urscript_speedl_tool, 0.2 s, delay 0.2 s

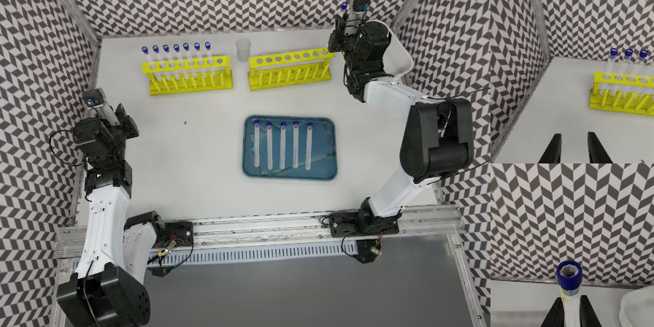R 271 596 613, -14 14 98, 99 0 14, 15. L -345 638 350, -23 34 91, 97 0 24, 25. Camera 836, 0 95 30, 100 0 0

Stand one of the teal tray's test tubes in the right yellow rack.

speedl(in_tool([-0.005, -0.005, 0.002, 0.00, -0.01, 0.01]), a=5) # right
rq_move(255) # right
speedl(in_tool([0.000, 0.000, 0.000, 0.00, 0.00, 0.00]), a=5) # left
rq_move(186) # left
